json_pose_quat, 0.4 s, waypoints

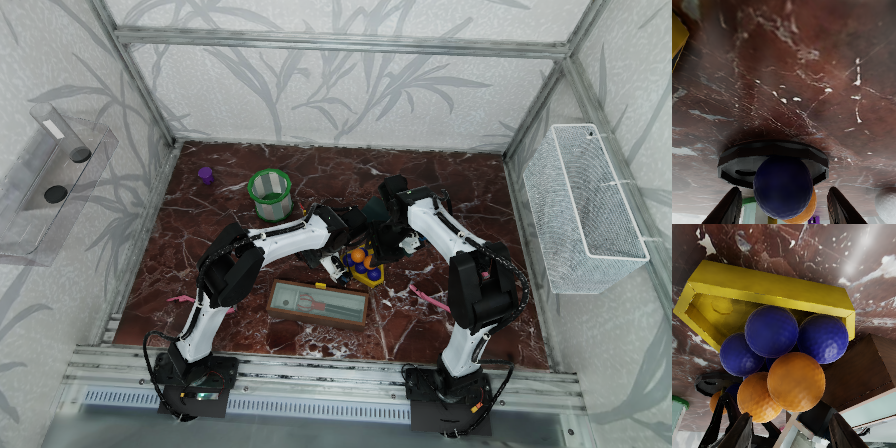R 293 -112 99, -12 40 -91, -97 -26 1, 45. L 325 44 42, 30 30 -91, -70 71 0, 54. Camera -139 -43 972, 51 3 -86, 6 -100 0
{"right": {"position": [0.293, -0.112, 0.099], "rotation": [0.124, -0.774, 0.597, 0.172], "gripper": 0.045}, "left": {"position": [0.325, 0.044, 0.042], "rotation": [0.200, -0.370, 0.904, 0.082], "gripper": 0.054}}

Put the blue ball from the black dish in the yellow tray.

{"right": {"position": [0.289, -0.113, 0.126], "rotation": [0.131, -0.775, 0.595, 0.170]}, "left": {"position": [0.333, 0.050, 0.029], "rotation": [0.199, -0.375, 0.901, 0.086]}}
